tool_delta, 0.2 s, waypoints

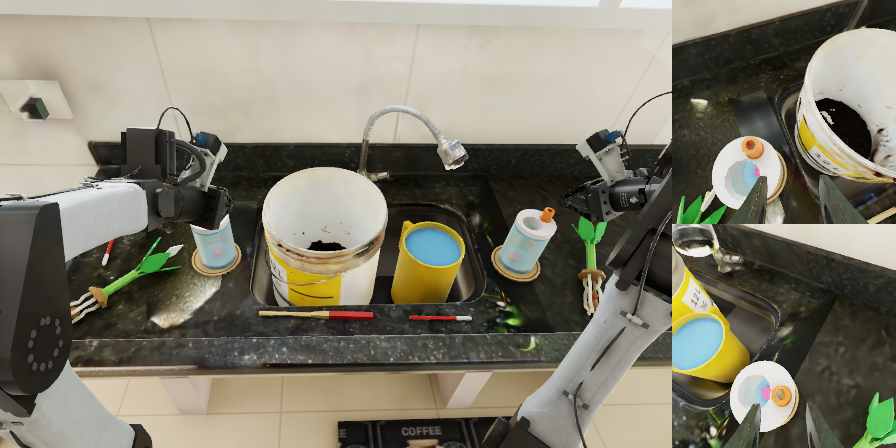R 460 505 582, -42 64 64, 86 4 52, 34. L -189 508 544, 29 64 71, 93 -3 -36, 38. Camera 702, 3 71 70, 100 -4 0

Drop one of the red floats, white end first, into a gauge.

R505500495499502499501 L492462504503491495497
